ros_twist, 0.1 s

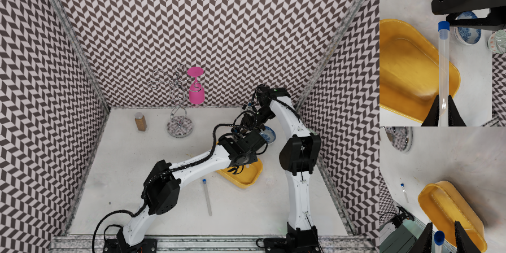R 440 -163 144, -9 53 -84, 8 -84 -53, 33. L 313 -155 148, 45 -38 -81, 1 -91 42, 12. Camera -111 68 878, 63 1 -78, 0 -100 -1

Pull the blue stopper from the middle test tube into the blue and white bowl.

right_twist: {linear: {x: -0.010, y: 0.006, z: 0.004}, angular: {x: 0.03, y: 0.01, z: 0.00}}
right_gripper: {position: 0.033}
left_twist: {linear: {x: 0.000, y: 0.000, z: 0.000}, angular: {x: 0.00, y: 0.00, z: 0.00}}
left_gripper: {position: 0.000}
